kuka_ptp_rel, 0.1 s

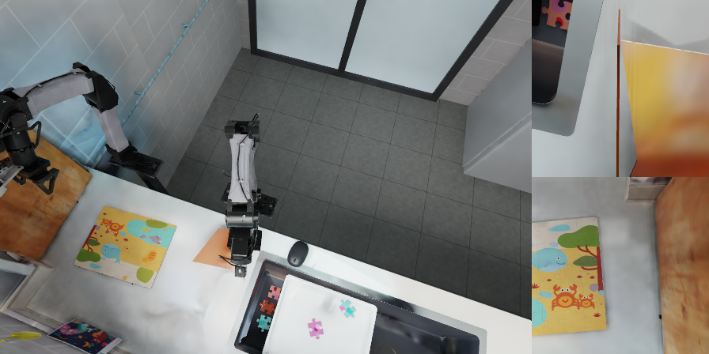R joints -14 77 99 -84 -6 -11, 275 -295 500, 47 1 -88, -1 -100 -2, 92. L joints 19 69 50 -63 1 4, 199 319 295, 13 4 -99, 26 -97 0, 3. Camera 392 458 1323, -41 -15 -90, -34 94 0

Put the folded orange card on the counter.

L: PTP_REL {A1 0.02, A2 0.18, A3 -1.22, A4 1.30, A5 -0.08, A6 -0.18}
L: GRIP(0.9)
